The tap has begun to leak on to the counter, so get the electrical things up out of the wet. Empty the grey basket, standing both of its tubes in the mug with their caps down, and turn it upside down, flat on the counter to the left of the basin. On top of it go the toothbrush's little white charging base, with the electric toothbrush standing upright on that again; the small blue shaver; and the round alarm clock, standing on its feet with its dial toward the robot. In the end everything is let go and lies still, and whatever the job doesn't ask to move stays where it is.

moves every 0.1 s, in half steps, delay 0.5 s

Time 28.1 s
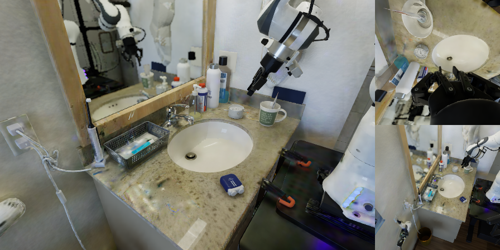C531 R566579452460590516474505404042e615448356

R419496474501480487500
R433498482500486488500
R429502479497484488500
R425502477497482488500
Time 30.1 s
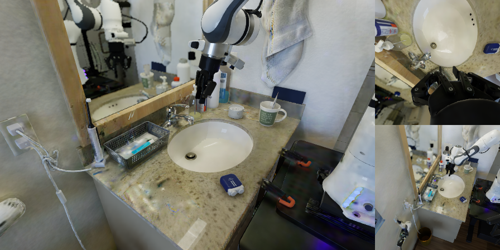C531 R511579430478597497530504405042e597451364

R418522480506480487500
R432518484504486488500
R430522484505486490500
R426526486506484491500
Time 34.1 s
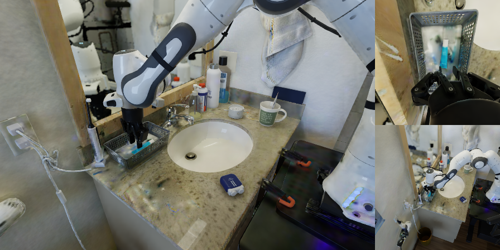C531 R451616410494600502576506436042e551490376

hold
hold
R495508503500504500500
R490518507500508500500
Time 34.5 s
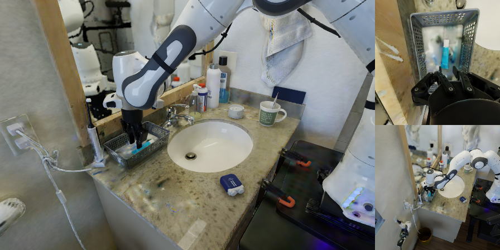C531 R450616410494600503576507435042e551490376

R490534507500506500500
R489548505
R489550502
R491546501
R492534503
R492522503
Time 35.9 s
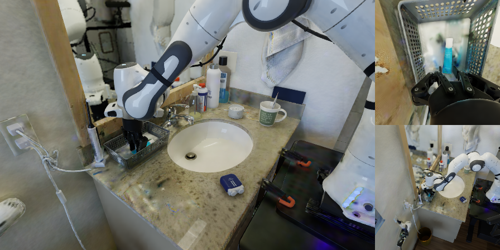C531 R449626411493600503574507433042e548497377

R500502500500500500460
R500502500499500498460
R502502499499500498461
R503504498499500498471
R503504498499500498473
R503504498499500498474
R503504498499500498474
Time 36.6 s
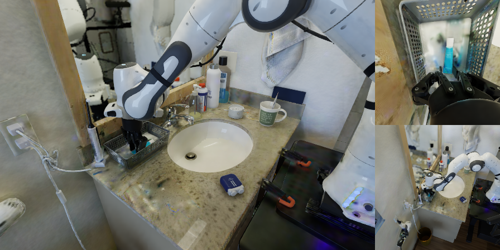C531 R448625412493600504574507433029e548498377

R503504498
R503504498
R503504498
R503504498
R508474497
R511444495
R516414495
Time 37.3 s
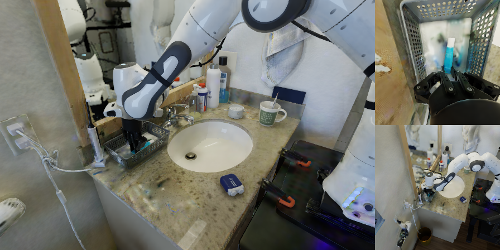C531 R448625412493600504574507433026e548498377

R517384494
R518396491
R521418489
R522448486
R521468484
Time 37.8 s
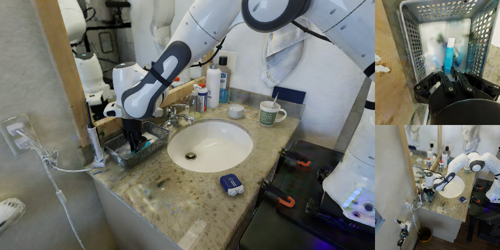C531 R449624412494600503574506433026e548496377

R519474485
R516474487
R512472490
R511478491
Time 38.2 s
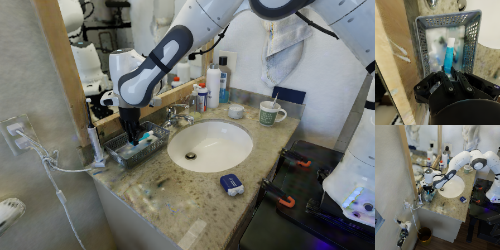C531 R448614413494600504574507433026e550492376

R508488495
R505498497
R499504498
R494508499
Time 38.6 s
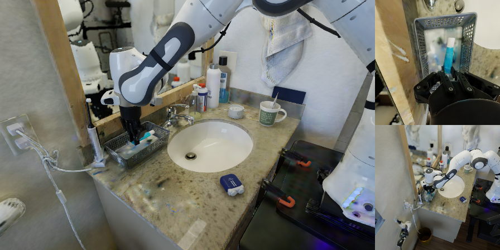C531 R450612412495600504574507433026e552489375

R493506500
R491504501
R492504503
R492504503
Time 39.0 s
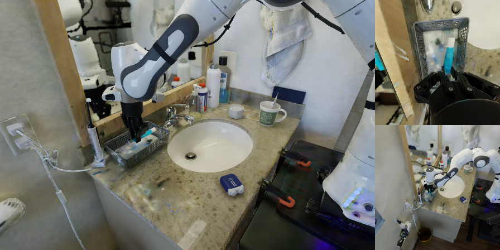C531 R452610411495600503574506433026e553486375

R492504503
R494504502
R494504502
R518470510500502500490
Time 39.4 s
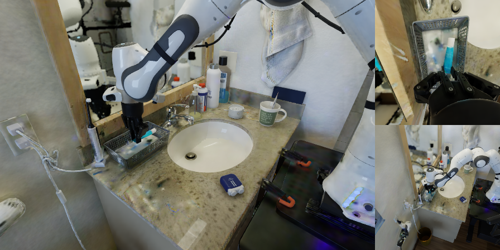C531 R452610410494600503573506432026e554486375

R541438516
R566418521498518501490
R590406520496530501490
R607408514493542500490
R615414508492552498490
R618422505493556497490
R618426505493558497490
R615432504493558497490
R610434504494558499490
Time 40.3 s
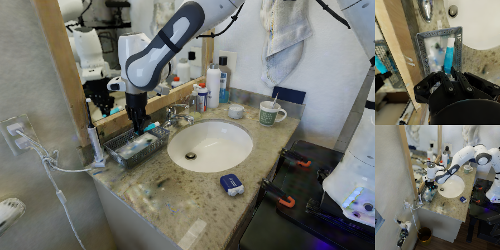C531 R457600415491600501566507425026e559479375

R607440507496560501490
R603444507498560501490
R596452509501560504490
R590456510502560506490
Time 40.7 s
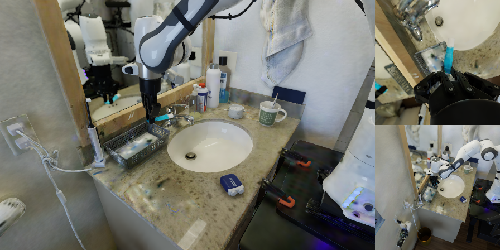C531 R469591418491600500543504410026e569468373

R586464511503558508490
R584468512505558508490
R580470512505558508490
R580472512507560507490
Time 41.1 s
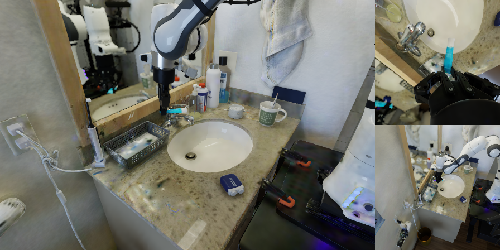C531 R480585421490600500520502402026e576462370

R578472514507558507490
R578472514510558508490
R576472515510556508490
R576472515510556508490
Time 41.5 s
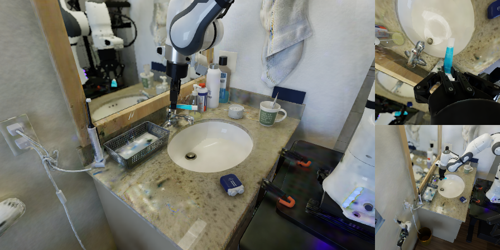C531 R491581425486599505488503401026e585456366

R575470513510556508490
R575470513510556508490
R575470513510556508490
R574472514510556508490
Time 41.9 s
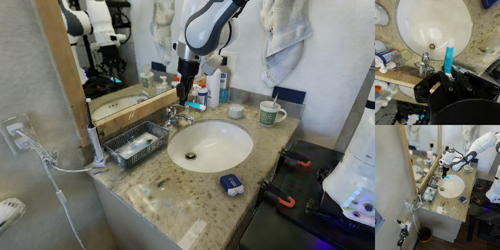C531 R500579430484598512460504409026e591453364

R574472514510556508490
R573472517510556508490
R574472518508556509490
R575472520508556509490
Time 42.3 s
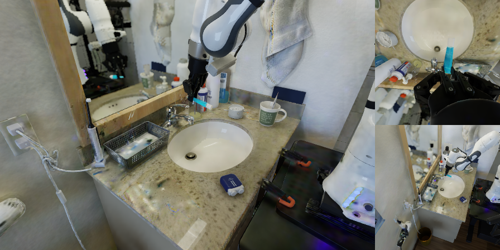C531 R508577433485597519438505421026e596451361

R576472522510556508490
R577472524512556507490
R579476522515554505490
R582478523518554502490
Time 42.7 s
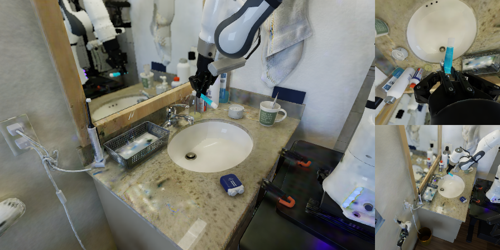C531 R516574437488596526419505442026e601449359

R585480524521552499490
R586482522523552495490
R590482525527550490490
R591482526530548488490
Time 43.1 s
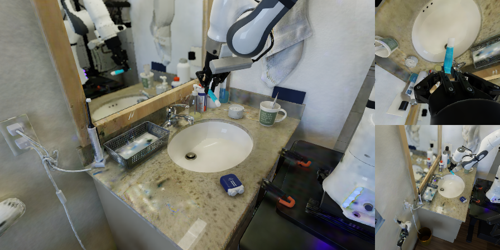C531 R525572441491594532406503466026e606448358

R592484531532546484490
R593484533536546481490
R592486535537546480490
R590486539540544481490
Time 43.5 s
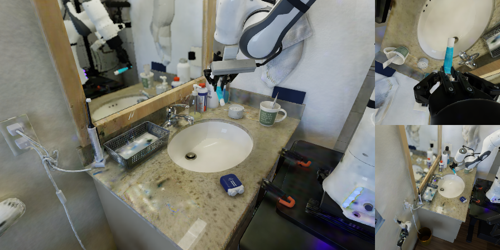C531 R535572445500591541401504491026e609448356

R588490540540544481490
R586492544540544481490
R583492546541544478490
R579490551541542478490
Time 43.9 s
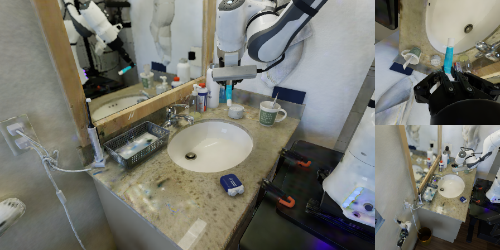C531 R549572449520583552402513517026e609448356

R573488557542542480490
R572488558542540480490
R570488559543540479490
R570488559542540477490
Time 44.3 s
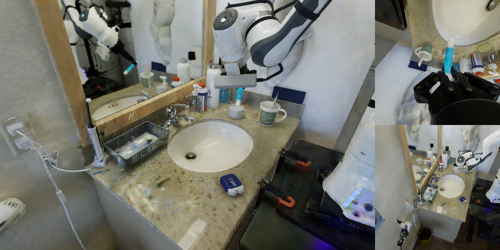C531 R560572452537573557409517538026e606448357

R570490559542540477490
R569490562542540477490
R567490562541536478490
R557488558539532479490
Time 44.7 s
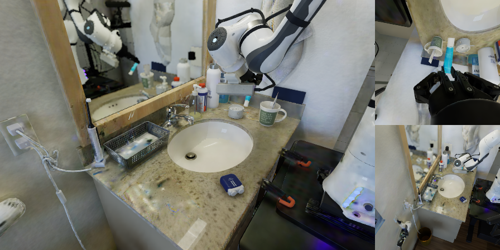C531 R573573456557560557421518559026e600450362

R547486553534526483490
R528484544527518487490
R522482538524514489490
R522478534522514490490
